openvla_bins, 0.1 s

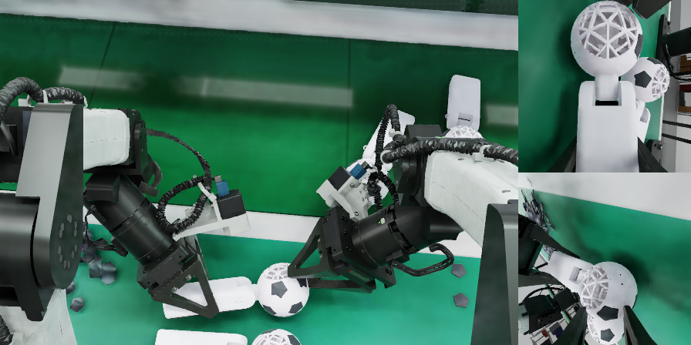R 57 122 682, -72 46 52, 69 43 58, 34. L -63 153 690, 61 74 28, 16 22 -96, 44. Camera 709, 0 -52 -85

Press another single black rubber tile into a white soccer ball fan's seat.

137 126 125 130 134 124 93 128 124 122 131 129 129 0
